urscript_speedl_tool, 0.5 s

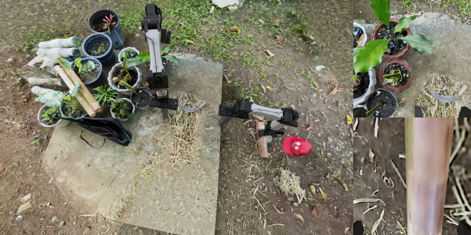R 819 1437 251, 34 93 -13, -94 35 4, 95. L -93 778 703, 7 88 47, 99 0 -14, 95. Camera 1578, 1 96 28, 100 -1 0

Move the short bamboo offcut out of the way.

speedl(in_tool([0.001, -0.009, 0.114, -0.08, -0.02, 0.00]), a=5) # right
rq_move(0) # right
speedl(in_tool([0.000, 0.000, 0.000, 0.00, 0.00, 0.00]), a=5) # left
rq_move(0) # left
